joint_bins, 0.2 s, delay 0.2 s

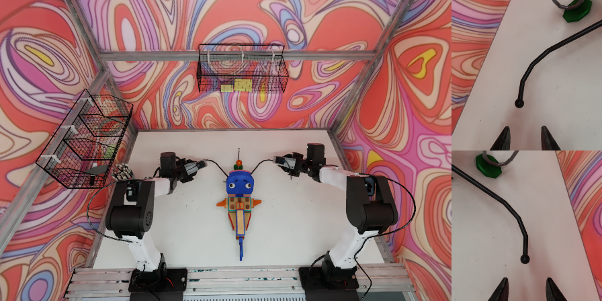R joints 1 105 59 4 -33 -73, 458 -199 91, 60 56 -57, 77 -22 59, 35. L joints -3 104 49 20 28 63, 449 200 80, 69 -51 -51, -71 -36 -60, 29. Camera -116 69 891, 63 -1 -78, -1 -100 0

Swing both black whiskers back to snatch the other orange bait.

128 128 128 128 128 128 95 128 128 128 128 128 128 83
